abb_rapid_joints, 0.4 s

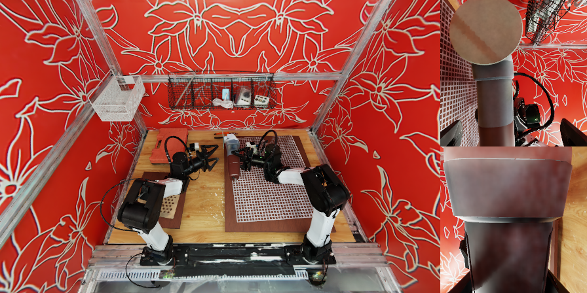R joints 23 108 54 49 -52 91, 385 1 181, 27 96 -7, -9 -4 -100, 55. L joints -15 95 39 55 43 -90, 386 88 206, 55 -84 -1, 0 -1 100, 94. Camera -136 63 872, 65 1 -76, 0 -100 -1
T_ROB_R: MoveAbsJ [23.4,108.2,54.2,48.8,-51.6,90.5], vmax, fine, tool0;
T_ROB_R: g_MoveTo 55.2;
T_ROB_L: MoveAbsJ [-14.8,94.7,39.0,55.2,42.8,-89.6], vmax, fine, tool0;
T_ROB_L: g_MoveTo 93.9;

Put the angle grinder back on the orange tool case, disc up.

T_ROB_R: MoveAbsJ [23.6,107.7,53.7,57.5,-51.8,91.1], vmax, fine, tool0;
T_ROB_R: g_MoveTo 14.5;
T_ROB_L: MoveAbsJ [-15.1,95.2,38.9,54.8,43.7,-89.8], vmax, fine, tool0;
T_ROB_L: g_MoveTo 94.3;
